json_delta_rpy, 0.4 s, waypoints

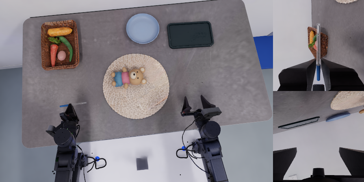R 244 -287 128, 97 8 -22, -2 97 25, 88. L 265 305 155, 93 5 -35, -35 -1 -94, 7. Camera 134 16 1012, 20 -3 -98, -11 -99 1

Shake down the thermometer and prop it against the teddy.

{"right": {"position": {"x": 0.0, "y": 0.1, "z": 0.0}}, "left": {"position": {"x": -0.5, "y": -0.2, "z": -0.1}, "rotation": {"roll": 37.3, "pitch": 6.6, "yaw": -12.0}, "grip": 0.00}}
